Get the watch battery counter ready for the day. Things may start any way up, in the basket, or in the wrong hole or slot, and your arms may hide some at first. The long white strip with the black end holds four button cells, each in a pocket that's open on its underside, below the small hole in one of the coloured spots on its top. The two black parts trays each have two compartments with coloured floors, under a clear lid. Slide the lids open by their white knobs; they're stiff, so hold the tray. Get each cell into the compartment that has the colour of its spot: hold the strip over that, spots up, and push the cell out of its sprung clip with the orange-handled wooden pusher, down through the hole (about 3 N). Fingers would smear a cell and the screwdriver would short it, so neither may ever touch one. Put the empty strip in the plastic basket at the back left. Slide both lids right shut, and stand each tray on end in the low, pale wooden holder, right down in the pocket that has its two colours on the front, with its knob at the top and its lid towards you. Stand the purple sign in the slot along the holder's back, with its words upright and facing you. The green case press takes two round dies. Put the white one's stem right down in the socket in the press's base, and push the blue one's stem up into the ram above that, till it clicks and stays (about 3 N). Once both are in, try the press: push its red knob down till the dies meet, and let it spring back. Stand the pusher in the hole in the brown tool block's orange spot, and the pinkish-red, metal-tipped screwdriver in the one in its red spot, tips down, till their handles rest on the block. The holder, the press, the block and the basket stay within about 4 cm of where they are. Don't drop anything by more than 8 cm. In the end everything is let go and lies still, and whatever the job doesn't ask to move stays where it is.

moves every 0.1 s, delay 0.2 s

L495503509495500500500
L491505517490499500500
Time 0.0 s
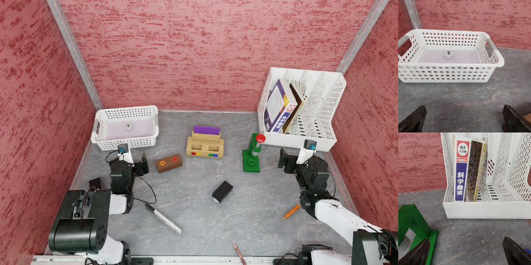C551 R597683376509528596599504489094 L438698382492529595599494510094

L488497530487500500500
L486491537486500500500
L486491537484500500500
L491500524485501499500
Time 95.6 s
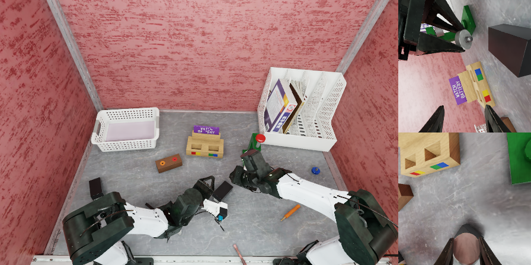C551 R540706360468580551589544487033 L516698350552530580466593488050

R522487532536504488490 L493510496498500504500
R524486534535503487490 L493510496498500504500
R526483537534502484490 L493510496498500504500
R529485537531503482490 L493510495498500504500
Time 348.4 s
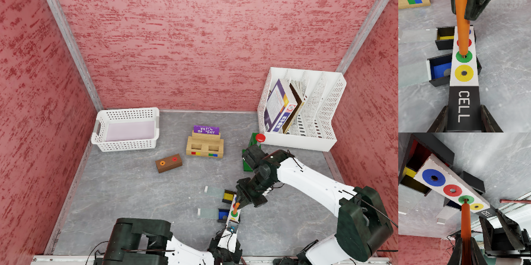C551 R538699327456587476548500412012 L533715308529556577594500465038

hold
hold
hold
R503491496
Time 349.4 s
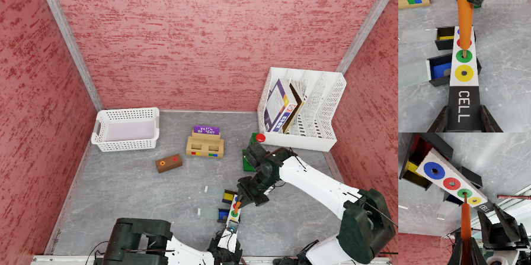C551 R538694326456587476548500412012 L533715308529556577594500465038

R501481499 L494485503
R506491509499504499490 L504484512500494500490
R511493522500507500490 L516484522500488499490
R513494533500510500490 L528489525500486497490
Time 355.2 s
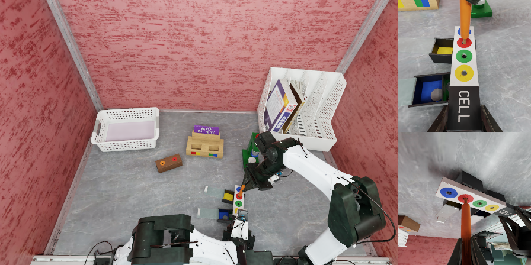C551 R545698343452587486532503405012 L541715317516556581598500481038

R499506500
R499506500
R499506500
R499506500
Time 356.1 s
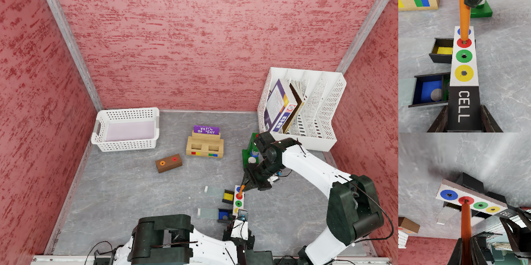C551 R545699344453587486532502405012 L541715317516556581598500481038

hold
R501491495
R502481492
R502472492
R501463493
R501458495
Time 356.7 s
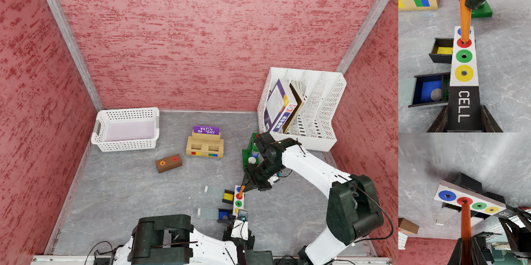C551 R545699343453587485532501405012 L541715317516556581598500481038

R500458497
R500470498 L500491501
R500481498 L501483501
R487490501 L500481513
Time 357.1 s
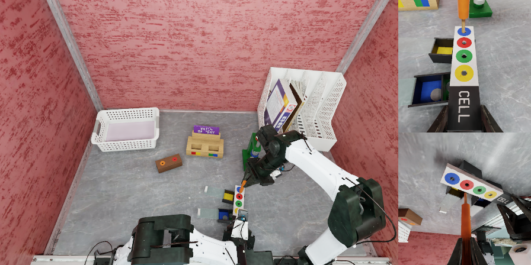C551 R545689344452587486532502405012 L541715317516556581598499481038

R473492507 L498483526
R474493508 L496490525
R479498506 L491497529
R486501505 L489501526501502503490
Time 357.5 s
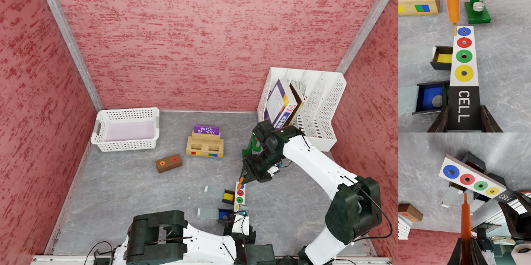C551 R541686345453587485533502406012 L542710321516557581598498482038

R488501507 L489501523501502502490
R490503506 L492500522
R493504506 L494501519
R496504505 L494503515
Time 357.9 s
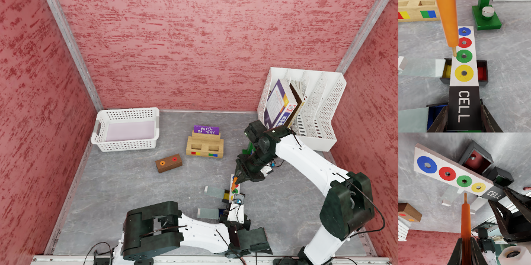C551 R537688346453587484533500406012 L538710329514558580598500483038

R497506503 L495502513
R499508500 L497503508
R499508498 L499504505
R500508498 L498506503
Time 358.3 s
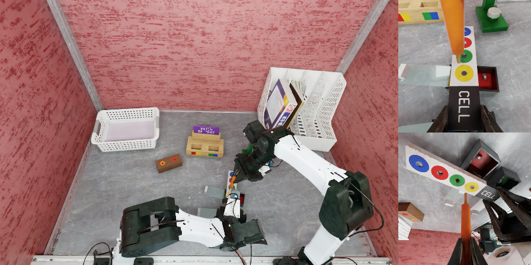C551 R536689347452587486532502405012 L536712333514558580598501482038

R499507498 L497508503
R499506498 L496509503
R499504498 L496508503
L497506503
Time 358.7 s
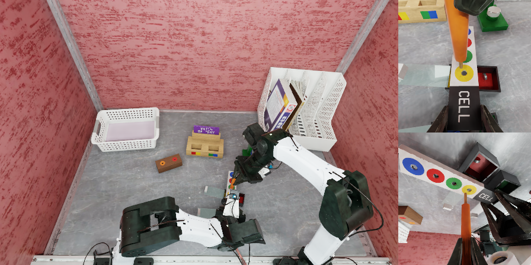C551 R536692346452587485532501405012 L536713333516558580598500481038

R499498500 L497505503
R499497500 L497505503
R499497499 L497505503
R499497499 L497505503
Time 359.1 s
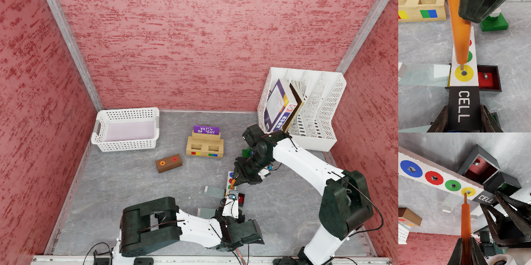C551 R536693346452587485532501405012 L536714333516557580598499481038

R499497499 L497505503
R499497499 L497505503
R499497499 L497505503
R499497499 L496505502
R500497500 L497505501
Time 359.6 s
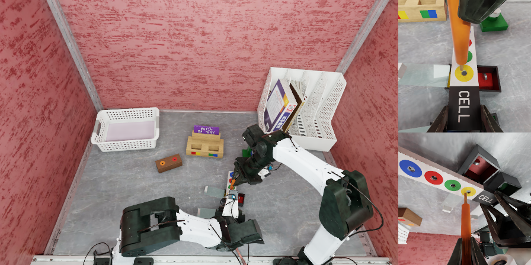C551 R536693346452587485532501405012 L536714333517557580598499481038

R500497500 L498503501
R500497500 L499502501
R500498500 L499503501
R501498501 L499503501
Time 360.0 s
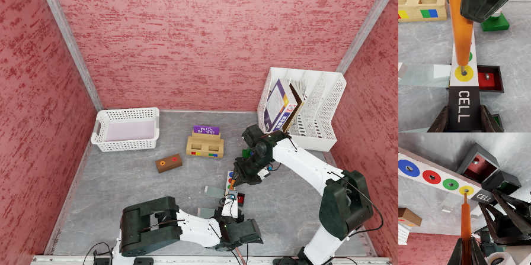C551 R536693346452587484531500405012 L535714334517557580598499481038

R501497501 L499503501
R501497501 L498503501
R501497501 L498503501
R501498501 L498503501
R501498501 L498503500
R501498501 L498503500
R501497501 L498503500
R501498501 L498503500
R501498501 L498503500
R501497501 L498502501
R501497500
R501497501
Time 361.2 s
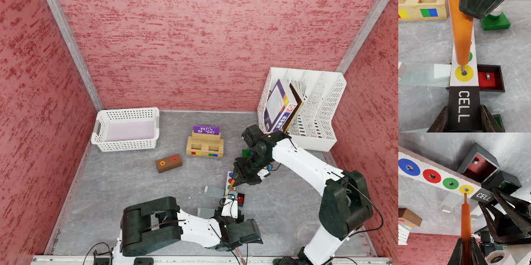C551 R535694346453587485531500405012 L535715334516557580598499481038

R501497500
R501500500500499500490
R502502499
R502503499
R502505499
R501505500
R501505501
R501506501
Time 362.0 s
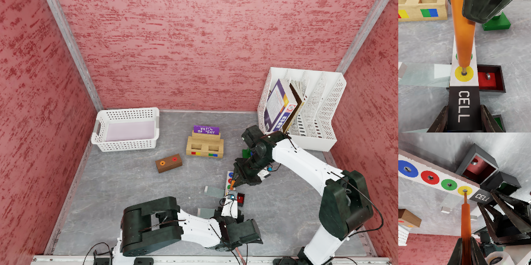C551 R536694345453587484531500405012 L535715334516557581598499481038

R501507501
R501509501
R501510501
R501511501
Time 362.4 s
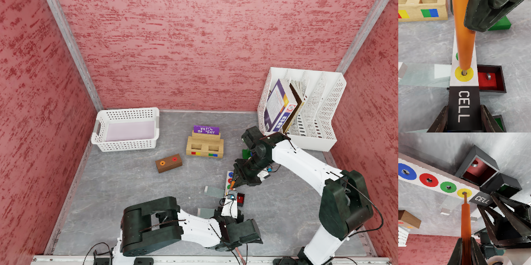C551 R536695345453587484531500405012 L535715334516557581598499481038

R501512501
R501511501
R501508501
R500506501
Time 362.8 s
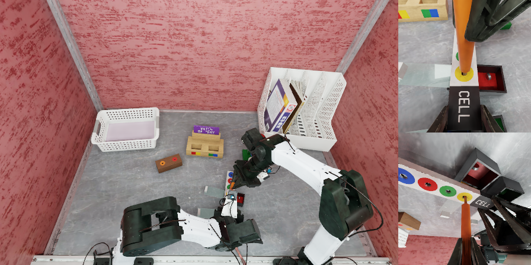C551 R536698345453587485531501405012 L535715334516557581598500481038

R500505501
R501505500
R501505500
R501505500
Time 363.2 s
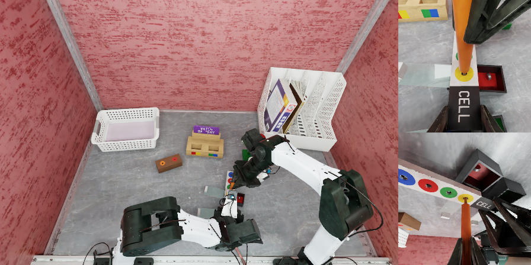C551 R536698346452587485531501405012 L535715334516557581598500481038

R501505500
R501505500
R501505500
R501505500
R501505499
R501504499
R500503499
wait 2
R502492497
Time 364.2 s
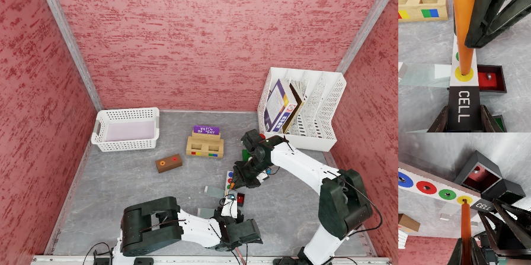C551 R536699346453587485532501405012 L535715334516557581598500481038

R504482493
R504472492
R504462491
R514457495
R523456499
R532462508 L497493497
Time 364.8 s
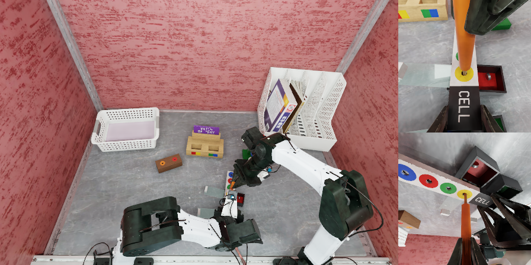C551 R536694345453587484532501405012 L535715334516557581598500481038

R535467514 L493486494
R532473513 L491482493
R519485508498497499490 L484473501499497499490
R508493502497497499490 L477468510498493498490
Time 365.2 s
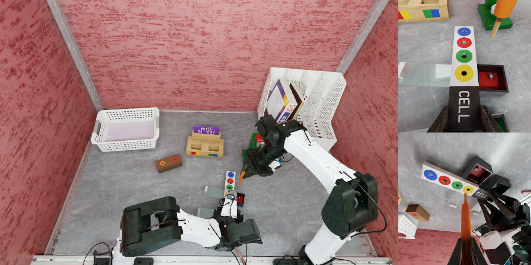C551 R545684351452587488530503405012 L534714334515557581598501481038

R502496498497497499490 L477471513498492498490
R500496498 L474472519497490498490
R500495499 L474473520496490498490
R500495499 L473470522496489497490
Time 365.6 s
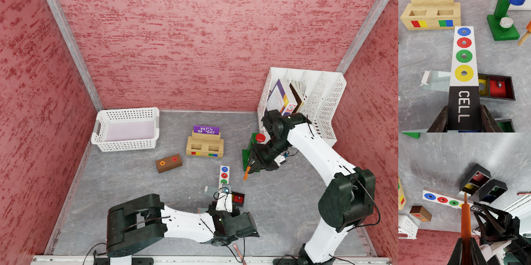C551 R549682353453587485531501405012 L527707337510558581599500487038

R500494499 L483476514496493496490
R500495499 L482478513495492496490
R500495499 L479480514494492496490
R500495499 L474477519493489495490
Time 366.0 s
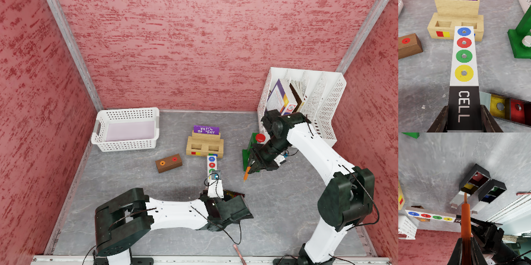C551 R549682353453587485532500405012 L519700345500559581600500500038

R485497502502495501490 L470475522493488495490
R471499505504491503490 L472476520492488494490
R458500508505487504490 L472480517492489495490
R463500509505489504490 L479485510493492496490
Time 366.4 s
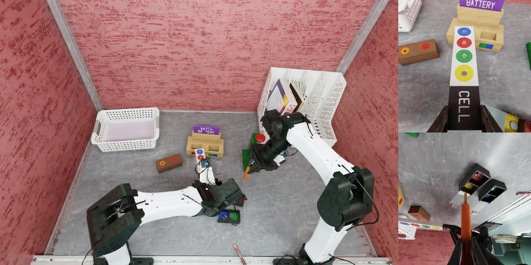C551 R547682353454587484533500406012 L509695353490562577599499513038

R463499510506488505490 L478485511492492495490
R461500508507487505490 L476483513492491495490
R454501507507485506490 L470480518492488494490
R464499505506489506490 L479483512494492495490
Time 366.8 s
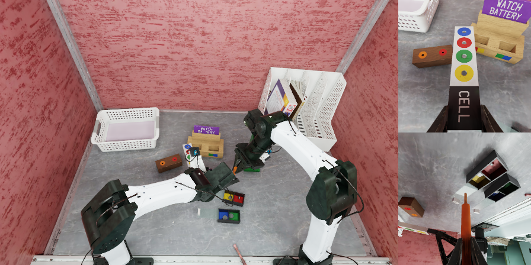C551 R536685355455587481545504411012 L501692359482567572597500525038

R469500505505490506490 L479485511493492495490
R470500506505491505490 L477486512492492495490
R466502508506489506490 L473483517492490495490
R471502504505491505490 L479488513493492496490
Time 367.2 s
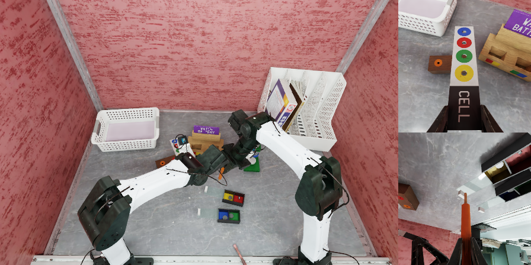C551 R525687356454587479556509418012 L491687366475571566593499537038

R474503503504491505490 L480494512492493497490
R475502504504492505490 L479498513491493497490
R471503506505491505490 L475495518491491496490
R475502503504492505490 L479495514493493497490
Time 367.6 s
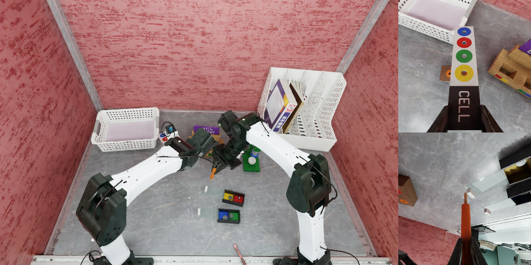C551 R517690357455586478563513423012 L482682372470575559588498548038

R475503503504492505490 L480496514493494497490
R475503504504492505490 L479498514493494497490
R472505505504491505490 L475497520493492496490
R476503503503492505490 L479498515494494496490
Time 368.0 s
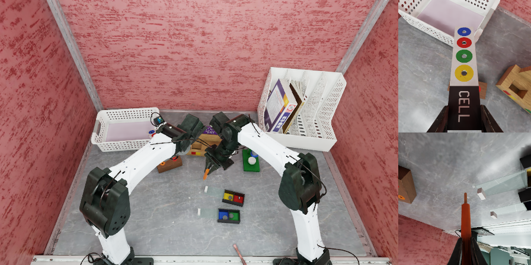C551 R511693358455586477568517429012 L473680379464578552582499558038

R485499501502495504490 L479498514495494496490
R492495501502497504490 L479500515494494496490
R494493502502499504490 L475500521495492495490
R494493502501499503490 L481501516495494496490
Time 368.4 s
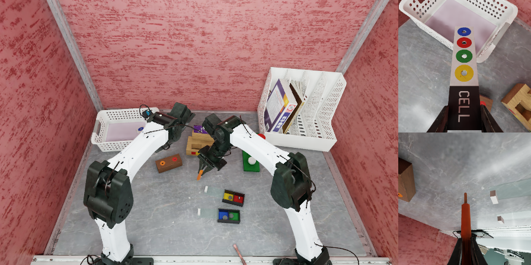C551 R506696358455586476572519433012 L463679386461580545575499567038

R494493501501499503490 L479503514495495496490
R495493500501499503490 L479503516495495496490
R495494500 L475504522496494496490
R495494500 L481504517496495496490
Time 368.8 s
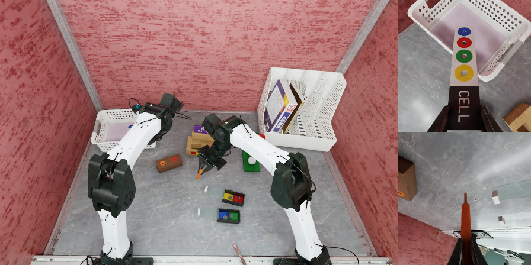C551 R505695359455586476572520434012 L454679393458582539567500574038

R495494500 L480507515496496496490
R495494500 L480507516496496496490
R495494500 L475508522497496496490
R495494500 L481508517497497496490
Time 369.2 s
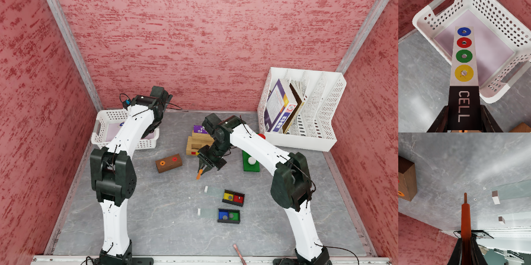C551 R505695359455586476572520434012 L445680400456583534561500580038

R496494500 L479511515497497497490
R497495500 L479512516497498497490
R498497500 L476512522498498496490
R498497500 L482511517498499496490
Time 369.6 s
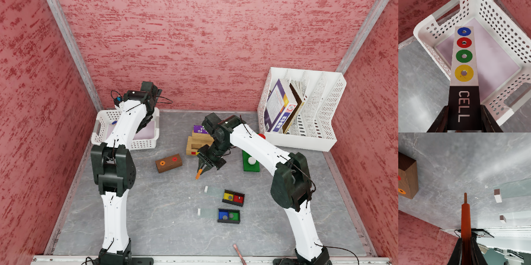C551 R505695359454585476572521434012 L435682407454584530555500584038

R498497500 L483515516498500497490
R498497500 L490517514497501497490
R498497500 L492517517498502497490
R498497500 L496516515498502496490
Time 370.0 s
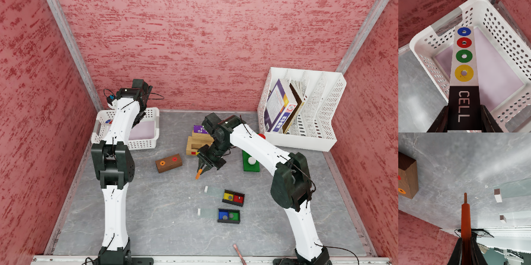C551 R505695359453585476572521434012 L426686413453584527551500586038

R498497500 L497516509498502496490
R499497501 L498514506499502497490
R499497501 L500513505499502497490
R499498500 L502513506500502497490
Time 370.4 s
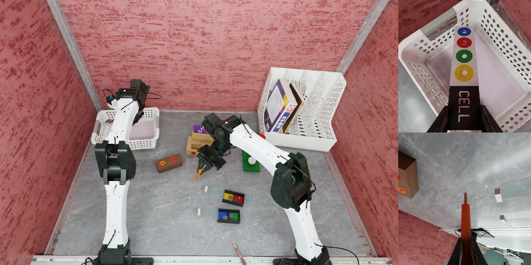C551 R504695358453585476572521434012 L424691418453584527551501586038

L502511508501502497490
L502513508500502497490
L502514508500502497490
L502515507500502497490
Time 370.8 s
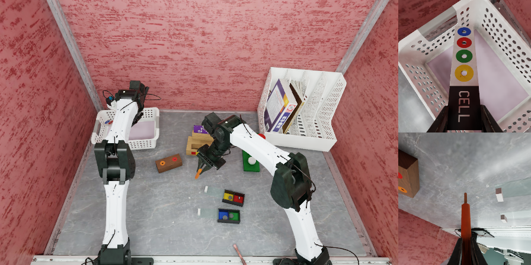C551 R504694359453585477572522434012 L423693419453584526551501586038

L503510507500502497490
L503508505500502497490
L504505505500502497490
L504504504500502497490
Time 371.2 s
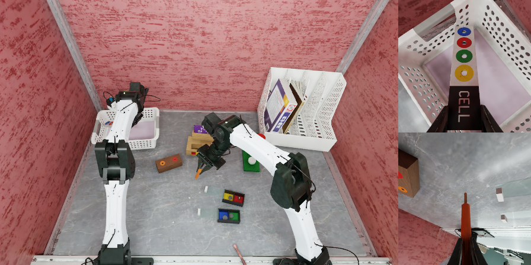C551 R504694359453585477572522435012 L422695420453585526551502586038

L504504504501502497490
L504504503500502497490
L504504502500502497490
L504502502500502497490
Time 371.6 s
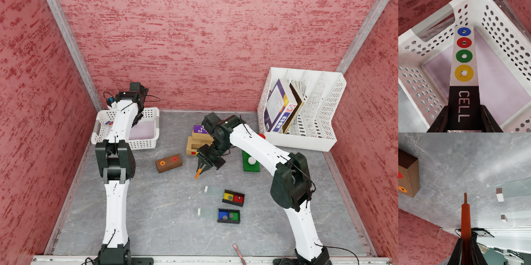C551 R504694359453585477572522435012 L422696420453585526551502586038

L504502502501502497490
L504502502501501497490
L504501502501501497490
L504497503502501497490
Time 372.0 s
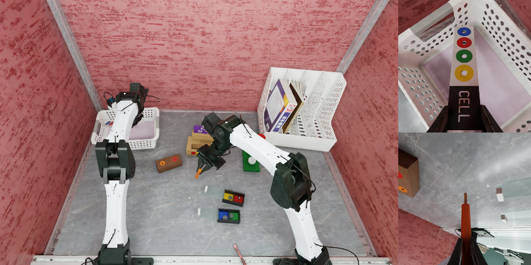C551 R504694359453585477572522435012 L422697420453585526551502586038

L504496503502501497490
L504496503502501497490
L504496503502501497490
L504496503502501497490
L504496503502501497490
L504496503502501497490
L503496503
L502497502
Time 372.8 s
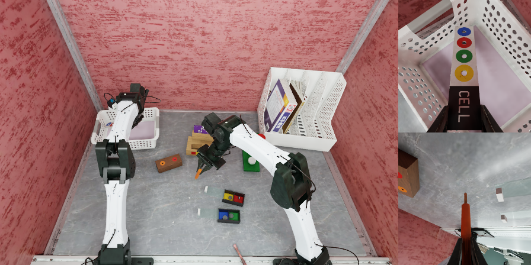C551 R504694359453585476572522435012 L422698420455585526552502586038

L501498501
hold
hold
L504506504
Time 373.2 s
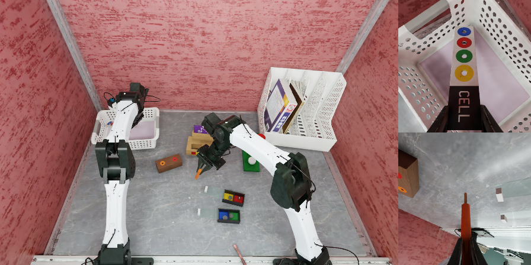C551 R504694359453585476572522435012 L423697421456586527552500585038

L507511508
L508514509
L509520506
L509522501
L510519501
L511518502
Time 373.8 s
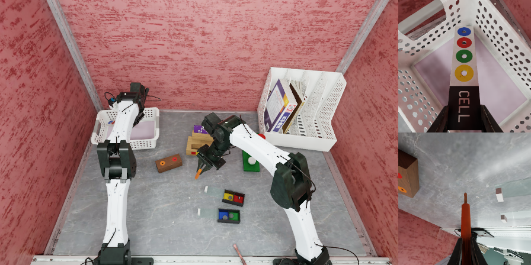C551 R504694358453585476572522435012 L423698423456585528552499585038

L511518502
L510519502499500501490
L510522500
L509518500
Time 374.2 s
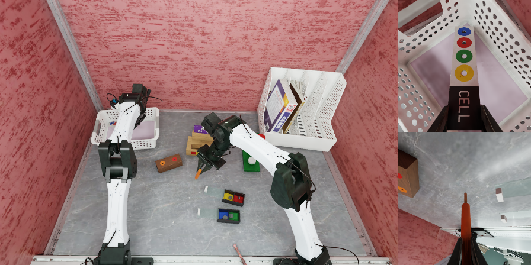C551 R504694358453585476572522435012 L425701424456585528552499585038

L507510501
L505504502
L504504501
L503504500
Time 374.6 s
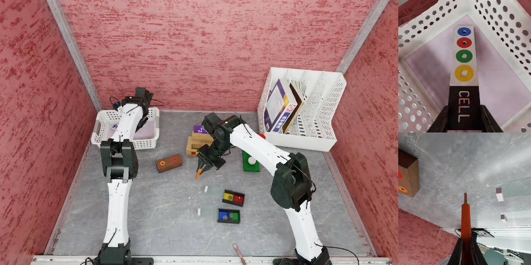C551 R504694358453585477572522435012 L426705423456586527552500585038

L504504500
L503504499
L503504499
L504504499
L503503499
L503503499
L503503499
L504503499
L503503499
L503503499
L502503499
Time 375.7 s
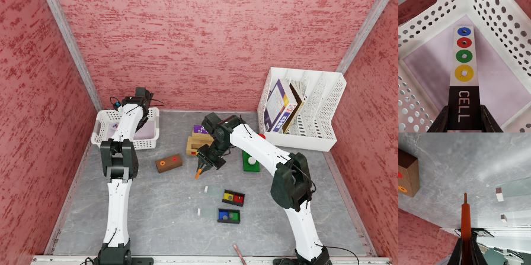C551 R504694358453585477572522435012 L426705424456586527552499585038

L502503499
L502503499
L502503499
L502503499
L500503499
L499502499
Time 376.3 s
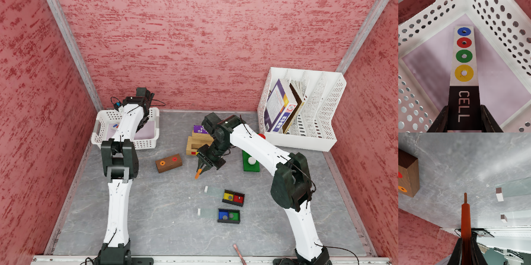C551 R504694358453585477572522435012 L427705424456586527552499585038

L498502500
L498501500
L499501500
hold
L499501500500500501514
L499501500500500501514
L499501500500500501513
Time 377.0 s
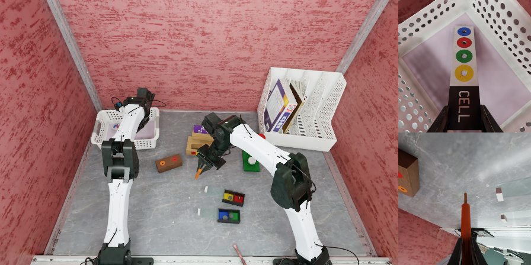C551 R504694358453585477572522435012 L427705424456585527552500585038

hold
hold
hold
L502482490
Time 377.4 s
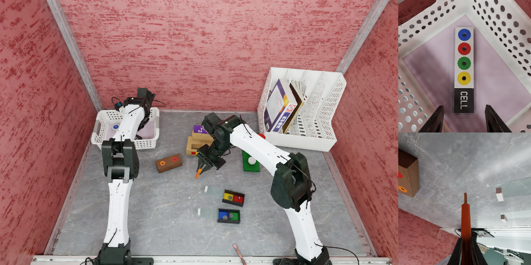C551 R504694358453585477572522435012 L427706424455585528552500586051

L503463481
L511450480499507503500
L518438484499514506500
L524447488498520509500
